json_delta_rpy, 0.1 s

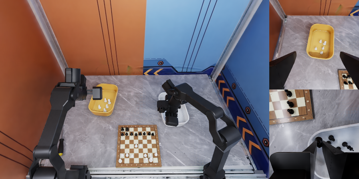R 322 -136 111, 2 12 -99, 99 -11 1, 9. L 354 299 282, 65 0 -76, 1 -100 1, 86. Camera -128 55 878, 65 0 -76, 0 -100 0

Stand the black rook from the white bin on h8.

{"right": {"position": {"x": -8.9, "y": 21.4, "z": -6.0}, "grip": 0.06}}
